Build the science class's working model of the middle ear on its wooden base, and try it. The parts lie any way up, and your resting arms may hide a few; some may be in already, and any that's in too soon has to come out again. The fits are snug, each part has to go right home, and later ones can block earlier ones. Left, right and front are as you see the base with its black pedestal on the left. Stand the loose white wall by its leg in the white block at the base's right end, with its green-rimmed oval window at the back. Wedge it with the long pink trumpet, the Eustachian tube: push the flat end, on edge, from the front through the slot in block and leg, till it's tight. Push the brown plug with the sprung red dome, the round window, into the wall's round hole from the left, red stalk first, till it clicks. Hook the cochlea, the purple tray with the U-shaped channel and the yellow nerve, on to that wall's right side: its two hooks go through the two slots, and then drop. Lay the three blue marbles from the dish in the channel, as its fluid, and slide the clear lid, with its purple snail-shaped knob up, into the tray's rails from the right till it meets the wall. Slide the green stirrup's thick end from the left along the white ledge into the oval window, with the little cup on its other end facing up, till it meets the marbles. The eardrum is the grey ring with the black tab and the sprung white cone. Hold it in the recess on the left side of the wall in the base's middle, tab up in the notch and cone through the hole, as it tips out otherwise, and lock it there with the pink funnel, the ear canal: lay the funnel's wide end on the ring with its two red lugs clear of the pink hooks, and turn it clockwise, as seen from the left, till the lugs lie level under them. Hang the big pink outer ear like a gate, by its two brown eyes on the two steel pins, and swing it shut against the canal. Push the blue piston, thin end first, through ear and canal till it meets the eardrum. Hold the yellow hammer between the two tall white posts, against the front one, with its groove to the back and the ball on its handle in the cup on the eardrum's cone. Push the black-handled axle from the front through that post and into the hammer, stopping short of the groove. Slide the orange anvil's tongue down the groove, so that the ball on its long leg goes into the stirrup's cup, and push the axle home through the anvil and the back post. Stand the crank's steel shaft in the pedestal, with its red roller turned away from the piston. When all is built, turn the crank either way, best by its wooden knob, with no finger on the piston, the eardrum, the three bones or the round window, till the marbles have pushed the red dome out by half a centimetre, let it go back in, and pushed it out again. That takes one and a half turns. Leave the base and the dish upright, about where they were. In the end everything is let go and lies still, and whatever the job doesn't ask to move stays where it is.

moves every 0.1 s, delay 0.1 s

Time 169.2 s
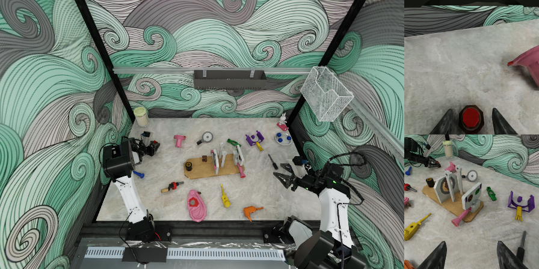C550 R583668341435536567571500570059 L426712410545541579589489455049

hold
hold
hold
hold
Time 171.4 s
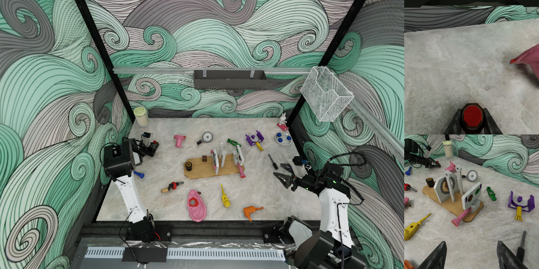C550 R583668341435536567571500570059 L426712410544541580589488456027

L500473500
L500465500
L503475491495504505490
L505489482489507509490
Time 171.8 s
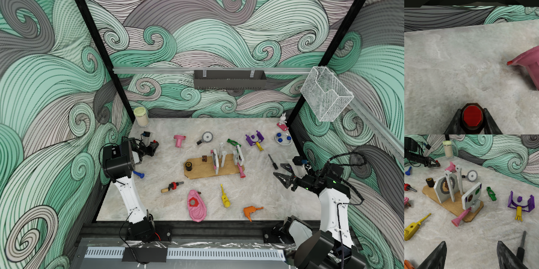C550 R583668341435536567571500570059 L426708409545543578589486456027

L505498477485510515490
L503500475483511519490
L500496476484511523490
L500492476485512524490
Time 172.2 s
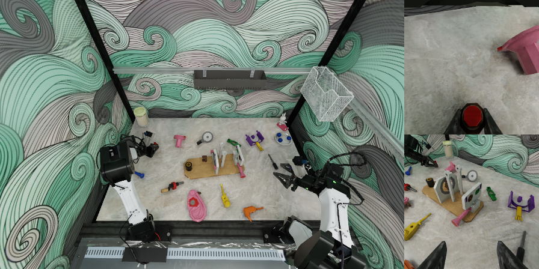C550 R583668341435536567571500570059 L427710402545560566586490450027

L499490477486512525490
L498490476486511525490
L498490476486511525490
L497489476486511524490
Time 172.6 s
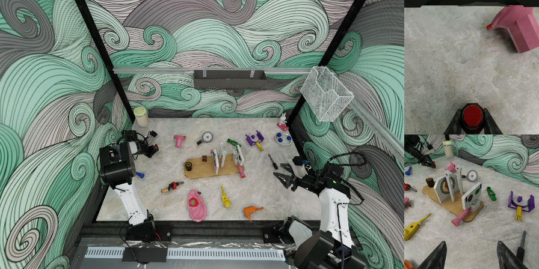C550 R583668341435536567571500570059 L428710398539575553582499442027

L496488477486511524490
L495487476486510524490
L495486476486510524490
L495485475486510524490
